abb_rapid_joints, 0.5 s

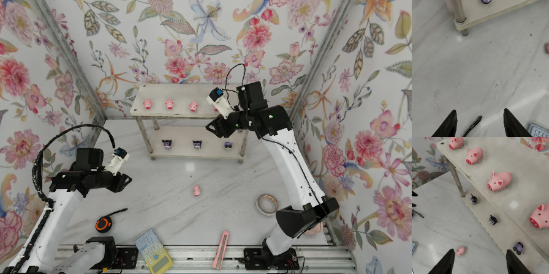R joints 22 95 119 -65 -23 -17, 356 -85 377, 49 62 -61, 77 -64 -4, 59. L joints 1 58 54 -56 15 22, 249 267 177, 50 -25 -83, -43 -90 1, 55. Camera -125 -57 876, 64 0 -77, 0 -100 0
T_ROB_R: MoveAbsJ [22.3,94.6,118.8,-65.4,-22.7,-16.5], vmax, fine, tool0;
T_ROB_R: g_MoveTo 58.7;
T_ROB_L: MoveAbsJ [0.6,58.2,54.4,-55.7,15.1,22.3], vmax, fine, tool0;
T_ROB_L: g_MoveTo 54.7;

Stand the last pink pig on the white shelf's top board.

T_ROB_R: MoveAbsJ [37.0,87.1,98.0,-51.4,2.5,2.0], vmax, fine, tool0;
T_ROB_R: g_MoveTo 58.4;
